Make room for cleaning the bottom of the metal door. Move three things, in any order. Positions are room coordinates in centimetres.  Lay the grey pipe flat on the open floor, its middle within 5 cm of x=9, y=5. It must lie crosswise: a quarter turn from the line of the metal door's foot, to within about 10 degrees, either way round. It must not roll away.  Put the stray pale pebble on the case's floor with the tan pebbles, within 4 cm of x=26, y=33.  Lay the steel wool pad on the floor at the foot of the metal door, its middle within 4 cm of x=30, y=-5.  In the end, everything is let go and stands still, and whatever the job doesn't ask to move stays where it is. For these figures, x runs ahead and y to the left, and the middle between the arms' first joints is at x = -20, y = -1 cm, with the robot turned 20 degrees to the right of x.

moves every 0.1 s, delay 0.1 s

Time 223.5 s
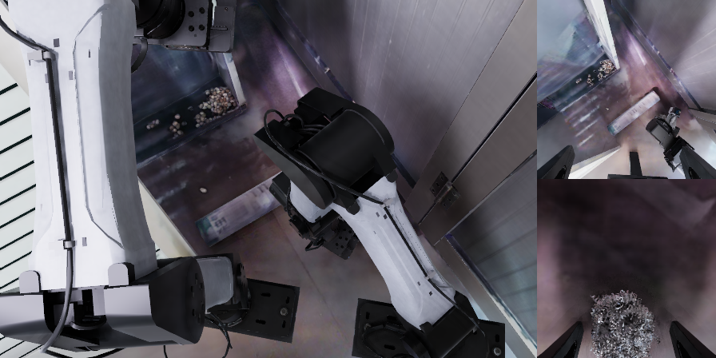C568 R510732309516598516582496443080 L468611340506589545599500486095

R498501504
R499501504
R498501504
R499501504
R499501504
R499501504
R498501504
R498501504
R499501504
R499501504501500502495
R498501504501500502495
R499501504501500502493
R500501502500500502493
R500501501500500501493
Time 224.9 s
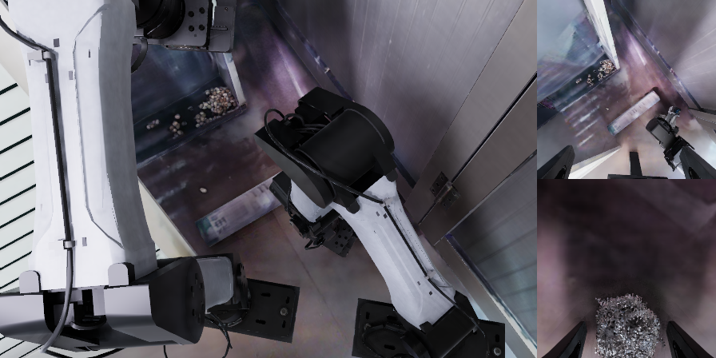C568 R510732311514597517582498443071 L468611340506589545599500486095

R499501499499499501493
R499501497499499500493
R499500497499499500493
R499500498499500500493
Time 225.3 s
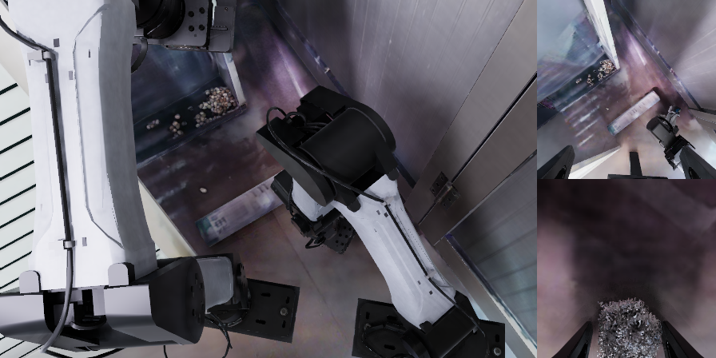C568 R510733311514597517582498443061 L468611340506589545599500486095

R500500498499500500493
R500500498499500500493
R500500499499500500493
R501500499499500500493
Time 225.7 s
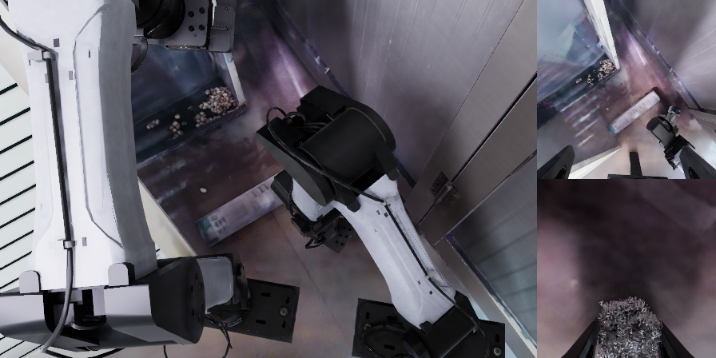C568 R510733311514598517582498443051 L468611340506589545599500486095

R501500499500500500493
R500500499500500500493
R500500499500500500493
R501500499500500500493
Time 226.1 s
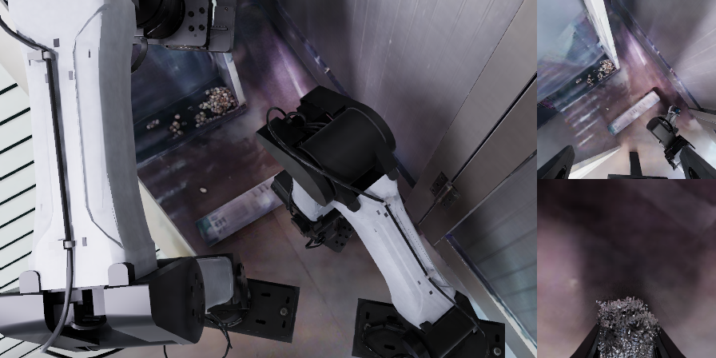C568 R510733311513598517583498444042 L468611340506589545599500486095

R501500499500500500493
R501500499500500500493
R500500500500500500495
R500500500500500500506
